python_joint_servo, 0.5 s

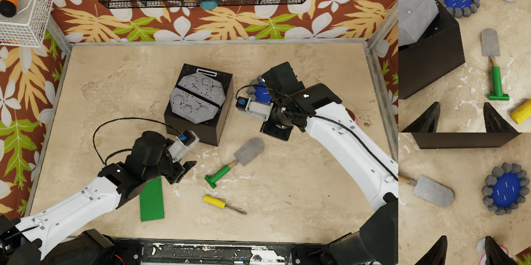R joints 25 95 83 -59 4 -46, 343 -153 160, 31 6 -95, 90 -34 27, 48. L joints -35 74 34 -3 10 12, 266 82 99, 47 -56 -69, -77 -63 -1, 58. Camera 3 0 866, 40 6 -91, 3 -100 -5
right.servo_j([0.443, 1.658, 1.441, -1.023, 0.073, -0.795])
right.gripper.move(0.048)
left.servo_j([-0.605, 1.293, 0.586, -0.060, 0.183, 0.205])
left.gripper.move(0.058)

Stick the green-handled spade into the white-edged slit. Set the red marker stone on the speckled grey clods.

right.servo_j([0.744, 1.811, 1.429, -0.989, 0.130, -1.186])
left.servo_j([0.042, 1.234, 0.419, 0.020, 0.688, 0.721])
left.gripper.move(0.062)
